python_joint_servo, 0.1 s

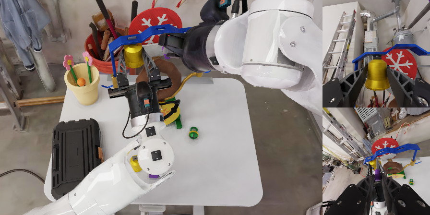R joints 16 -32 18 -119 171 23 -66, 438 -47 429, 58 48 -66, 19 -86 -47, 13. L joints 64 -79 -34 -102 -6 8 68, 515 31 342, 91 21 37, 22 -98 1, 45. Camera 7 -15 868, 56 -3 -83, -1 -100 3
right.servo_j([0.276, -0.556, 0.316, -2.082, 2.983, 0.394, -1.156])
right.gripper.move(0.013)
left.servo_j([1.122, -1.386, -0.600, -1.787, -0.108, 0.146, 1.182])
left.gripper.move(0.045)

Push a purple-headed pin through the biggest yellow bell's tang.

right.gripper.move(0.000)
left.servo_j([1.127, -1.406, -0.629, -1.807, -0.097, 0.181, 1.156])
left.gripper.move(0.000)
